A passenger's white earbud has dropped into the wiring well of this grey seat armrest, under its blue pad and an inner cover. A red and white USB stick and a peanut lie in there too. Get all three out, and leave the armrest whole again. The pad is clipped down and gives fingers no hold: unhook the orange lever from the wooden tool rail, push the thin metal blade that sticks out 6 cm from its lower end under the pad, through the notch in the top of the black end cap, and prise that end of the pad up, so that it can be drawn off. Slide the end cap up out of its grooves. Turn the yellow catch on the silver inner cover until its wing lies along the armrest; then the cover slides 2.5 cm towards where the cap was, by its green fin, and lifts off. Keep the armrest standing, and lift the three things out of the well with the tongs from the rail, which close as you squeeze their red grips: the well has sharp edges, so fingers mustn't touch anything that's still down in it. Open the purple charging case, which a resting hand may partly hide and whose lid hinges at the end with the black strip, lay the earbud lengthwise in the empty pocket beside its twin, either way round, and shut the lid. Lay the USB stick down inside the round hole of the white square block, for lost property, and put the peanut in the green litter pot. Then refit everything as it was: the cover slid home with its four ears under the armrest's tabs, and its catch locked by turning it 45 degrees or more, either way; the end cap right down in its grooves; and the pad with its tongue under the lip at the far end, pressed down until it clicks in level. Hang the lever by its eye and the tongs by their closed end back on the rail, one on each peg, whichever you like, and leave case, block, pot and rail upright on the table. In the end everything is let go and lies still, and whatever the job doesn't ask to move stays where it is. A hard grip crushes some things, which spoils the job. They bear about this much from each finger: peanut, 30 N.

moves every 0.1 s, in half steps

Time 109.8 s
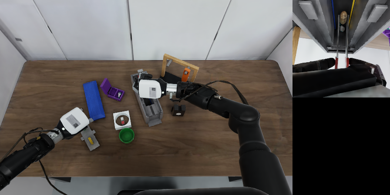C562 R495681370475557579406505466025e578642309 L430699321487597521583499555024e382637242

R495442523497500495490
R488446530489500494490
R485452533479500493490
R486454537477500493490
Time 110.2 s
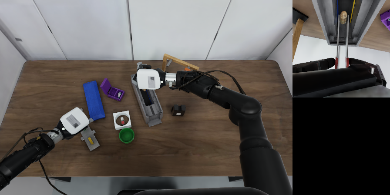C562 R495674375479567571406507466025e575634313 L430699321487597521583499555024e382637242

R483452539479498493490
R487462527489500496490
R494474519
R498486508
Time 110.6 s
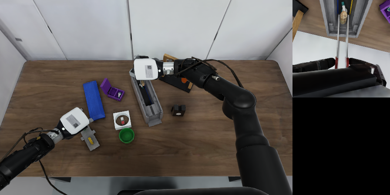C562 R493669379480572566407506465025e569628315 L430699321487597521583499555024e382637242

R499494504
R499494502
R499494502
R497494501
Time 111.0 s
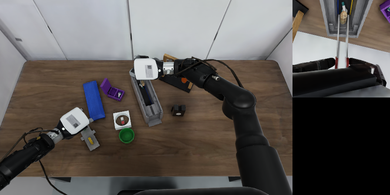C562 R493669379480573566407506465025e569628315 L430699321487597521583499555024e382637242

R497496501
R499496502
hold
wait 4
R502486501
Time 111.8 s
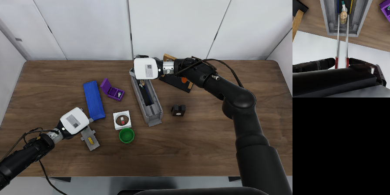C562 R493669379480573566407506465025e570628315 L430699321487597521583499555024e382637242

R504472501
R493456475
R488448452504502501490
R479464428
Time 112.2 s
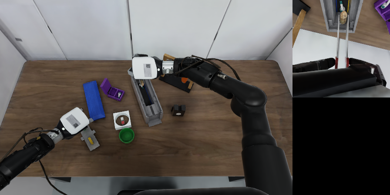C562 R491662374482573566406507467025e575624315 L430699321487597521583499555024e382637242

R475482421e542480495
R480492426e528484497
R484506425
R482502425
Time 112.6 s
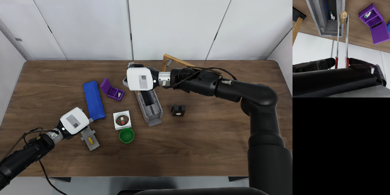C562 R487660360481572567406507466025e581622315 L430699321487597521583499555024e382637242

R481502429
R482508427
R480512426
R480512426
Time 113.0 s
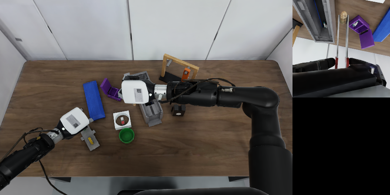C562 R484661348481572567406507466025e583624314 L430699321487597521583499555025e382637242

R478516424501496503490
R478518424
R480520426
R481522429
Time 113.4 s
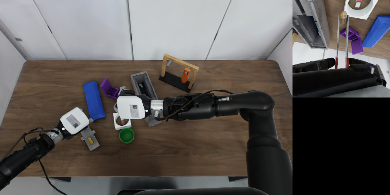C562 R480664335480571568406507466025e581629313 L430699321487597521583499555025e382637242

R484522434e490552486
R484522440e490556484
R488518452
R492518466
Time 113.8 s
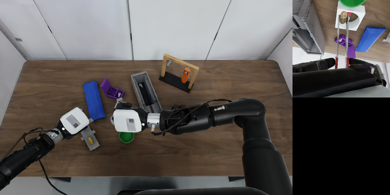C562 R478668325480571567407507465025e579637311 L430699321487597521583499555025e382637242

R493520477
R496522480
R497518484
R498514487e501532485
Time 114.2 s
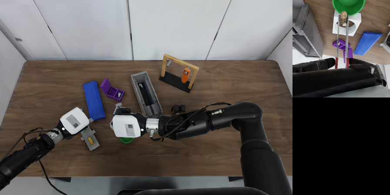C562 R477671322480571567407507465025e578640310 L430699321487597521583499555025e382637242

R497512489e501532485
R498514487
R497512489
R497508491
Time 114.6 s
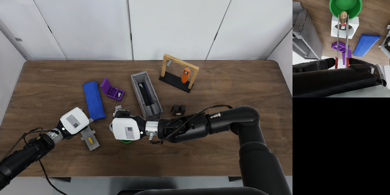C562 R476673321480571567407506465025e578644308 L430699321487597521583499555025e382637242

R500504494
R501502496
hold
hold
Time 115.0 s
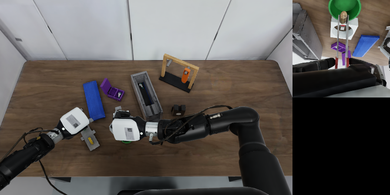C562 R476674320479571567407506465025e578644308 L430699321487597521583499555025e382637242

hold
hold
hold
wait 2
R499512502
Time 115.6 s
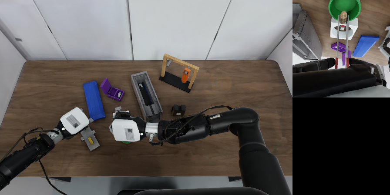C562 R476674320479571567407506465025e578645308 L430699321487597521583499555025e382637242

R499522502
R499530502
R497532501
R496532499
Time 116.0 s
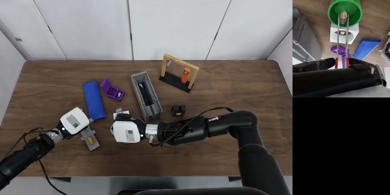C562 R476679320480571568407507465025e578648306 L430699321487597521583499555025e382637242

R498532499e500532481
R498520499e501526484
R500512500
R497502501499500502516
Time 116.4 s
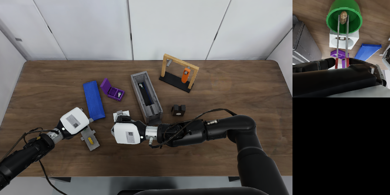C562 R476683320480571567407506465025e578652304 L430699321487597521583499555025e382637242

R497500501502498501516
R498500499500500500510
hold
hold
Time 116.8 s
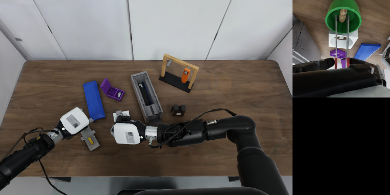C562 R476683320479571567407506465028e578652304 L430699321487597521583499555025e382637242

hold
R502484501
R504468501
R501456503
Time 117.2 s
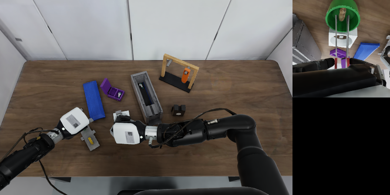C562 R476680319479572567407506465028e578650305 L430699321487597521583499555025e382637242

R501452504
R507440525
R512426546
R518432569
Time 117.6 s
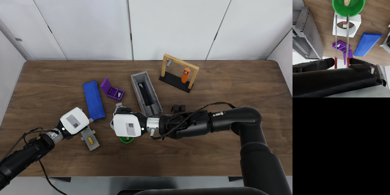C562 R478670324479572566407505464028e580643308 L430699321487597521583499555025e382637242

R517450577
R521468578
R525474579500504500500
R525474579
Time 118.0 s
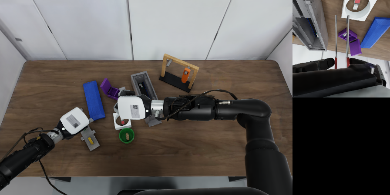C562 R481664337478572566407505464028e583635311 L430699321487597521583499555025e382637242

R525476579
R523480579
R522482581
R522484581500504500500
